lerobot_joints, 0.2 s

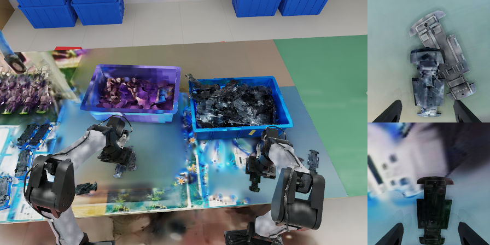R joints -16 89 52 -51 0 1, 245 -375 30, 2 1 -100, -28 -96 -1, 69. L joints -18 110 77 -55 1 -1, 341 202 36, 4 -2 -100, -29 -96 1, 68. Camera -86 -49 932, 56 -4 -83, -7 -100 -1
{"right_j1.pos": -16.1, "right_j2.pos": 89.3, "right_j3.pos": 51.8, "right_j4.pos": -50.6, "right_j5.pos": 0.0, "right_j6.pos": 0.5, "right_grip.pos": 75, "left_j1.pos": -17.6, "left_j2.pos": 109.7, "left_j3.pos": 77.3, "left_j4.pos": -54.7, "left_j5.pos": 1.2, "left_j6.pos": -1.4, "left_grip.pos": 74}

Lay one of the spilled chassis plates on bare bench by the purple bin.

{"right_j1.pos": -16.5, "right_j2.pos": 89.7, "right_j3.pos": 51.5, "right_j4.pos": -51.4, "right_j5.pos": 0.5, "right_j6.pos": 1.1, "right_grip.pos": 74, "left_j1.pos": -17.9, "left_j2.pos": 110.7, "left_j3.pos": 77.7, "left_j4.pos": -56.1, "left_j5.pos": 0.8, "left_j6.pos": -1.7, "left_grip.pos": 73}
